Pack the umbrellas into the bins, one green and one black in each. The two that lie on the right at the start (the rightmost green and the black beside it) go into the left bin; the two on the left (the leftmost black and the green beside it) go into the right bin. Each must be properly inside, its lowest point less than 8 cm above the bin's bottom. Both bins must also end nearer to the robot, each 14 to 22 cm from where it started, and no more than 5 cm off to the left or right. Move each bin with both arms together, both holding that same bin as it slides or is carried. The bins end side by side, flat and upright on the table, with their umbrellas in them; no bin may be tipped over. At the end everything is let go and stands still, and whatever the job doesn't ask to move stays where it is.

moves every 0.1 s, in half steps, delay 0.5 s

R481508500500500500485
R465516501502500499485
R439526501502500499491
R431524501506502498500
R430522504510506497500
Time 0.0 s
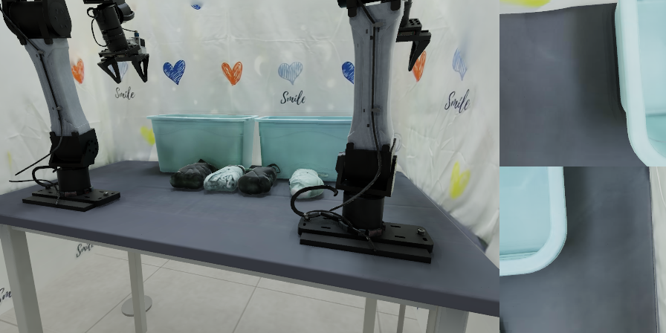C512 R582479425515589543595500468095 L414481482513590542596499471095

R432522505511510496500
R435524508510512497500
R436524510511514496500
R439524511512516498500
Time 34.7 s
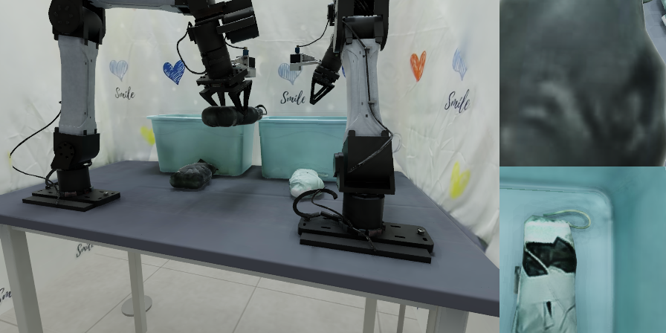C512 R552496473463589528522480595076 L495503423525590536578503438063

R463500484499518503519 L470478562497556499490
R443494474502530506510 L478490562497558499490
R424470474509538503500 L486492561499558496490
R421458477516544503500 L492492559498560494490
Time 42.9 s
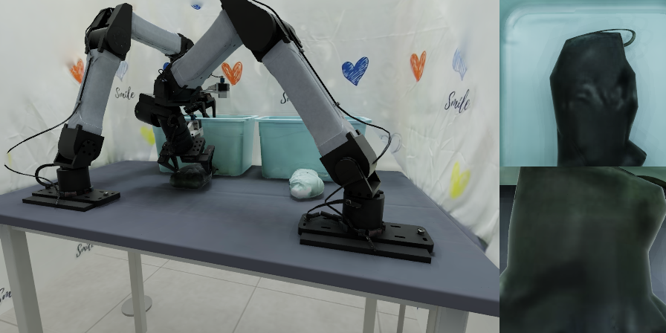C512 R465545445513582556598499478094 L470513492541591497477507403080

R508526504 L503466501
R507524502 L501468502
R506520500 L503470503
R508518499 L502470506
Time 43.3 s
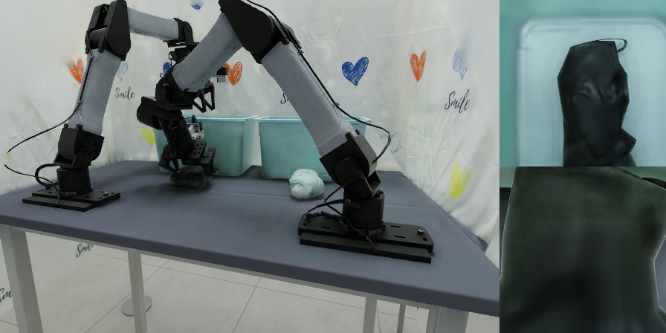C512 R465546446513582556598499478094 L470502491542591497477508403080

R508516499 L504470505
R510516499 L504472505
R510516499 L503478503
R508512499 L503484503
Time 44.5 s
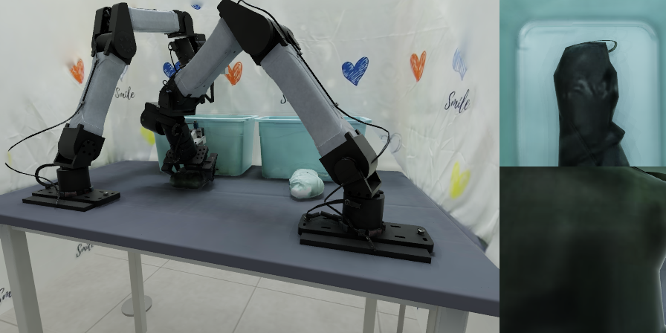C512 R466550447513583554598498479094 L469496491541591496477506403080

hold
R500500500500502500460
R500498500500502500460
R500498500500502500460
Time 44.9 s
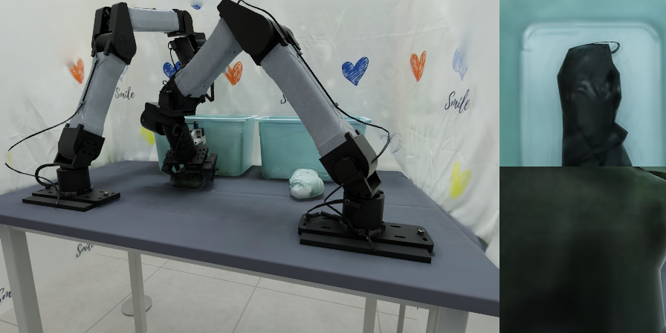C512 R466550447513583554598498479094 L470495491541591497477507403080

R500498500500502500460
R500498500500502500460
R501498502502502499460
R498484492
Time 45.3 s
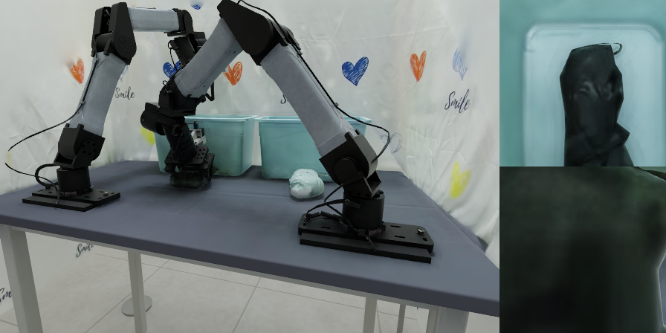C512 R466550447513583554598498479069 L470495491542591497477508403080

R498470486
R495454478
R491440473
R490432476
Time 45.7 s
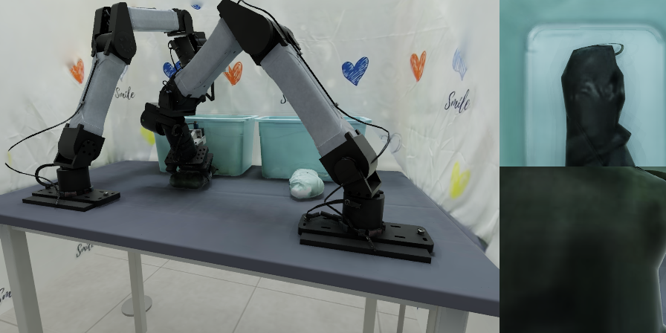C512 R466550447513583554598498479069 L470495491542591498477508403080

R490426482506500504490
R490430495509500508490
R489432504510500512490
R486434509512500513490
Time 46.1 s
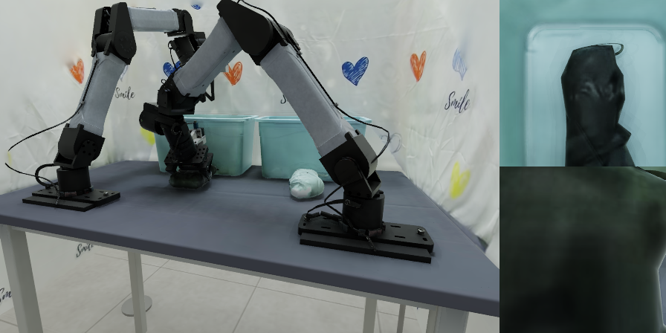C512 R467550445515584553597496478069 L470495491542591497477508403080

R484436509512500513490
R485440511512500513490
R484440509512500513490
R485444511510500512490
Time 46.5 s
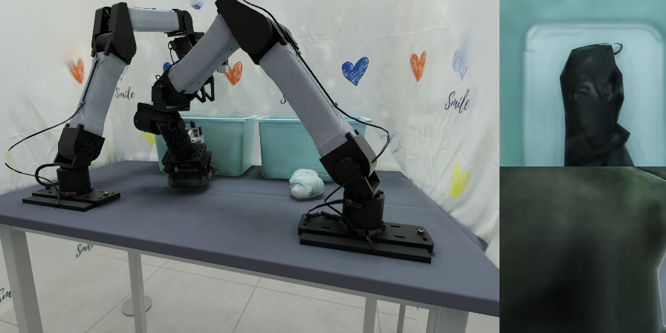C512 R467549441519584550597491479069 L470495491542591497477507403080

R488460508509500508490
R494480508506500504490
hold
R505506503
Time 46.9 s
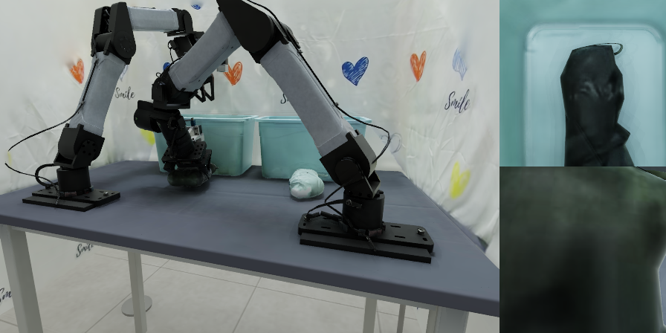C512 R467547441518584551597493479069 L470495491542591498477508403080

R505506503
R504506501
R504506501
R504506501
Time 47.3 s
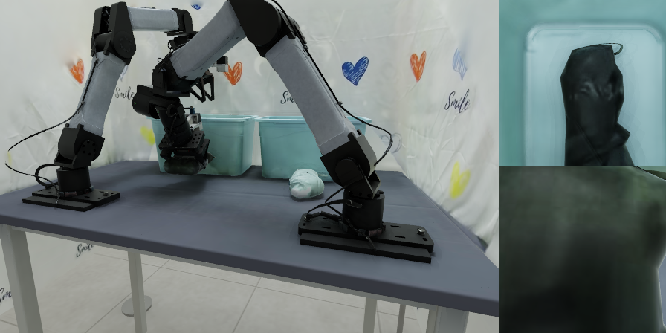C512 R465540442513583554598499479069 L470495491542591498478508403080

R503506501
hold
hold
hold
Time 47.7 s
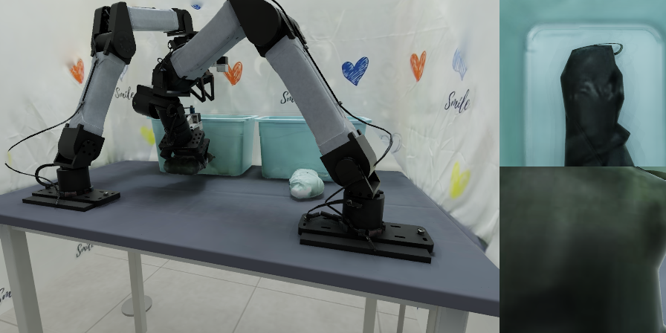C512 R465540442513583554598499479069 L470495491542591498478508403080

hold
R500488487
R496472476
R495448459
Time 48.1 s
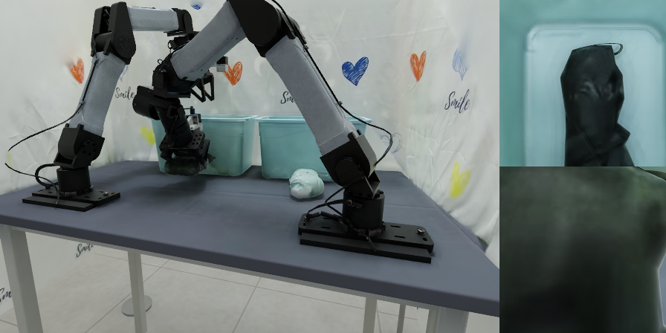C512 R465540442513583555598499479069 L470495491542591498478508403080

R492424448
R491412452
R498400461503498503490
R512400465502494499490
R518400465501490497490
R524398471499484496490
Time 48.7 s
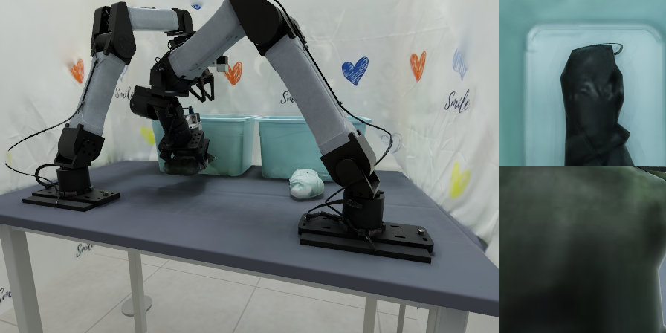C512 R465539438514583554598497479069 L470495491542591498478508403080

R526396477499478496490
R529396480499472496490
R522426484499478496490
R526430490497476497490
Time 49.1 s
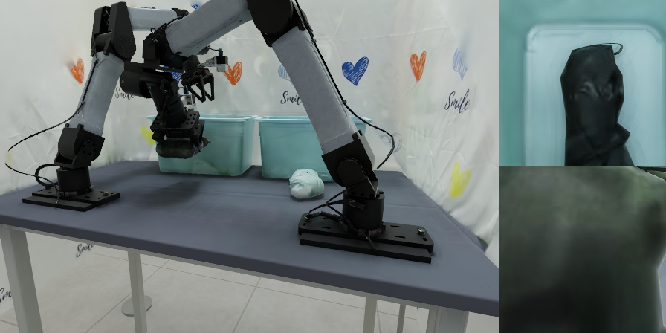C512 R464526433511583555598499482069 L470495491542591498478508403080

R530432495496474495490
R535426497494472496490
R545428504496466499490
R550436511496462499490
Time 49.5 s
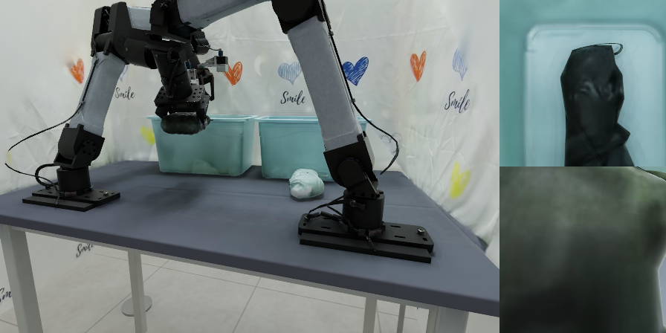C512 R468509429505581558600499492069 L470495491542591498478508403080

R554458518496454499490
R552480525495448497490
R544498532495444497490
R535500537496442501490
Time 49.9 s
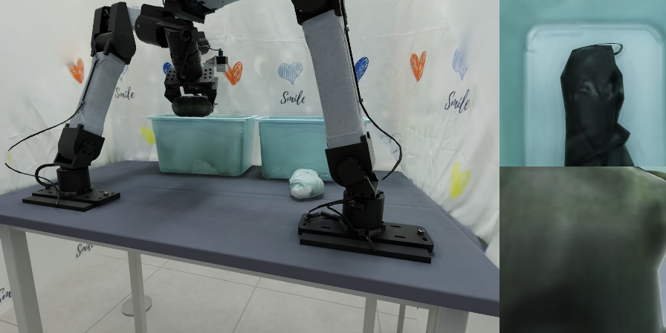C512 R473501430503581559600496501069 L470495491542591498477508403080

R530498541497442505490
R526492542499442509490
R524490543501440510490
R522488541504438511490
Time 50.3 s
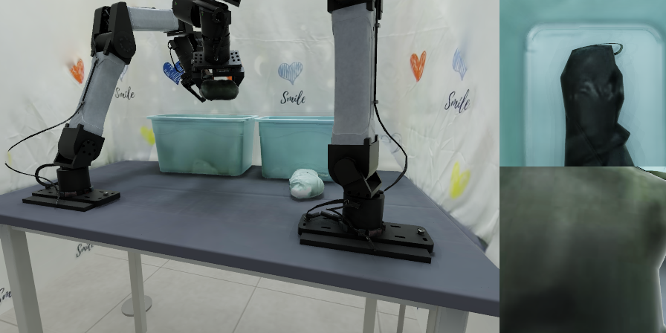C512 R487494434496581558599494516069 L470495491542591498477508403080

R522488541504438511490 L490500503499490498485
R522484541504438511490 L482500504497480499485
R520482542504438513490 L470498503497466497491
R520482544506436513490 L460490513501454496500
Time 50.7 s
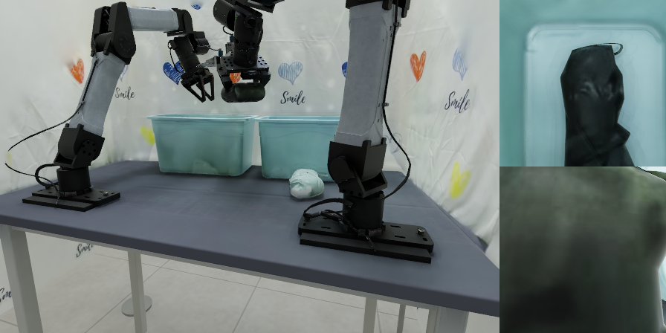C512 R500495441489584554594491533069 L470495491542591498477508403080

R517480547506436513490 L453488517501446496500
R518484549504436513490 L455488523503444497500
R519486546502436514490 L456492527501442497500
R522486543503436516490 L454496527502442499500
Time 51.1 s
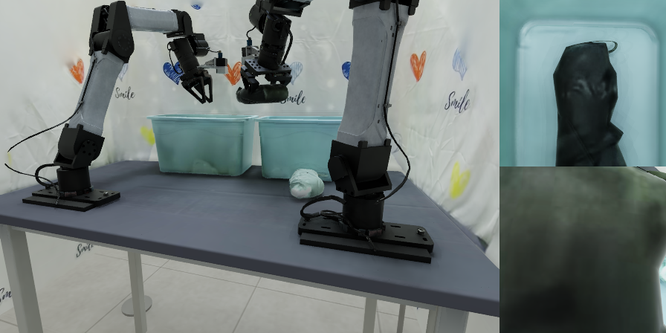C512 R513496448481585549586491550069 L469496490541591497481505402066

R525488538503436516490 L452498528502442499500
R524488534501436516490 L450496527502440499500
R523492533501434516490 L450494527502440499500
R523498533500432519490 L450494527502440499500
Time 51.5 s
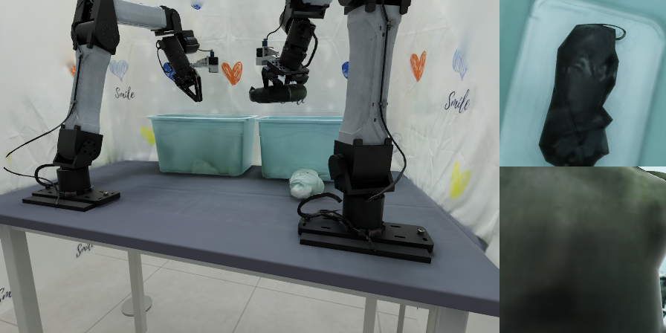C512 R524495456472585544574490566069 L462495489543590504504503400066

R517510522500430519490 L450496527502440499500
R511518515502430518490 L447498525500440500500
R502534508498446521490 L447496525500440500500
R501544508495462525490 L445496526502440499500
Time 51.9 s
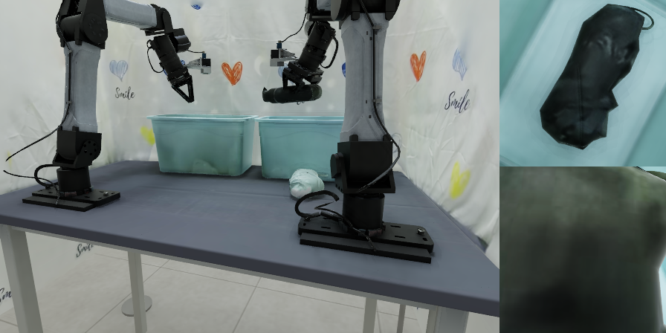C512 R536495465465586537558489580069 L455495490540591513530500405066

R496558506494476527490 L445496526502440499500
R491564511496484527490 L445496524502440499500
R482572508500488527490 L445494524502440499500
R474580510502490527490 L445496524502440499500
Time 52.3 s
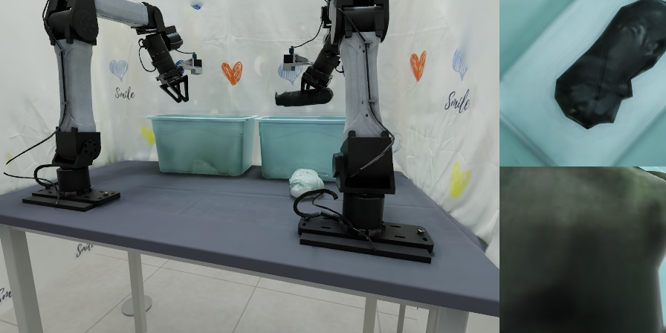C512 R546498472460587527535487593069 L449495491536591521554498416066

R470580512504492526490 L444496522501440502500
R471564515510494524490 L444498522501440502500
R471532520512496525490 L456498520503454501500
R472524517512496525490 L461498517503462503500
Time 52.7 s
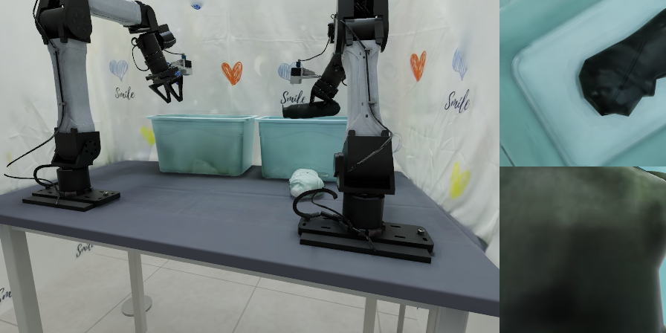C512 R551508472457588519526491596069 L442495492530591528575496434066

R471518515512496524490 L465496515503468503500
R470526510508496525490 L469496516505472503500
R468514506506496525490 L471496515505476503500
R468510506506496525490 L475496514506480504500
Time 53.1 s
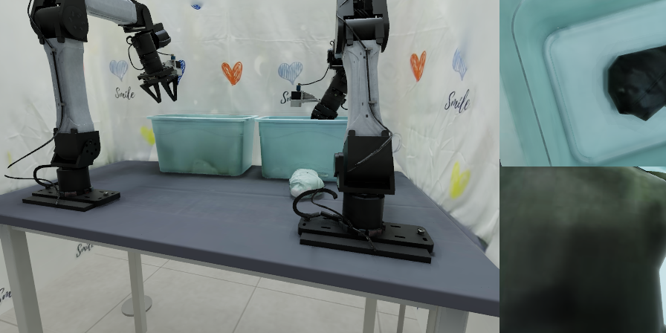C512 R551524471456589515524496597069 L436495493523592532589494455066

R468508506506496525490 L477494514506484504500
R469510502502496527490 L477496514506484504500
R469508502502496527490 L479496513506486504500
R469506502502496527490 L479496513506488504500
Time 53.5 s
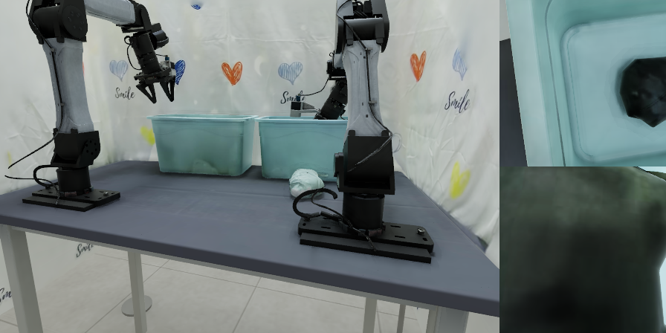C512 R551531473456588517523493597069 L433495494519592534594493467066

R468510500500498527490 L481496512506490504500
R468512498500496525490 L483496512506492504500
R468512498500498525490 L485496511506492504500
R468508498498498526490 L485496511506492504500
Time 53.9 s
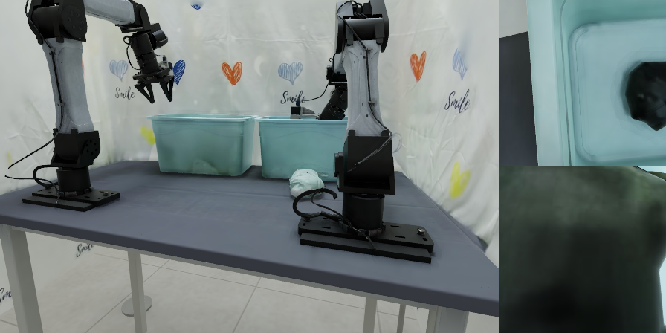C512 R551534473456588519523491597069 L432495494517592535596492472066

R468502498498496526490 L487496511505494503500
R468500498498496526490 L490496509
R468500498498498526490 L496498506
R468500498498498526490
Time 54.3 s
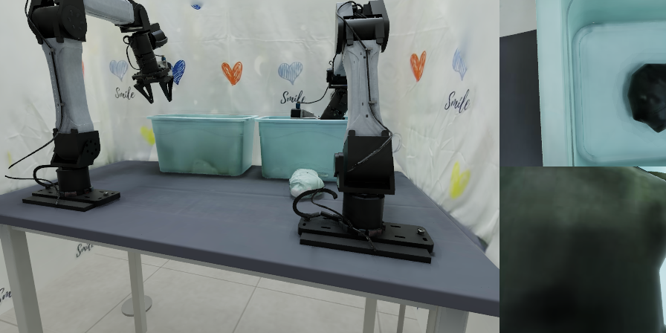C512 R551536474457588520523490597069 L431495494517592535596493474066

R468500498498498526490
R470500497497496524490
R473500496497498522490
R478496497498498520490
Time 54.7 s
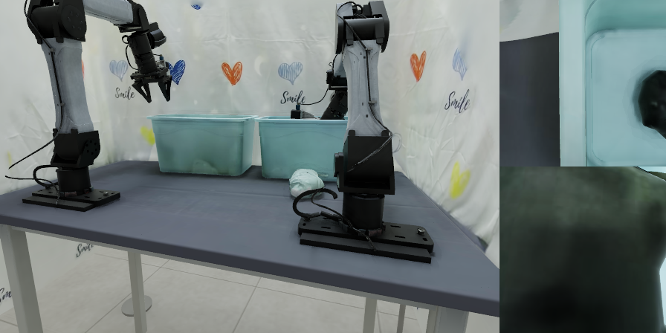C512 R551536474456588520523489597069 L429495496514592537597494477066

R482492497500498515490
R487492498501498510490
R491494499
R495496497
